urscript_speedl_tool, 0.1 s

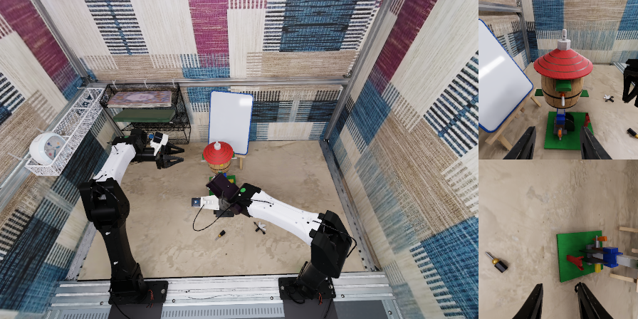R -89 740 373, -39 84 38, -1 -42 91, 32. L -244 653 548, 98 15 10, 10 1 -100, 45. Camera 902, -1 78 62, 100 1 0

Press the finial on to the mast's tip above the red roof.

speedl(in_tool([-0.019, -0.073, 0.070, 0.42, -0.25, -0.53]), a=5) # right
rq_move(169) # right
speedl(in_tool([0.000, 0.000, 0.000, 0.00, 0.00, 0.00]), a=5) # left
rq_move(128) # left
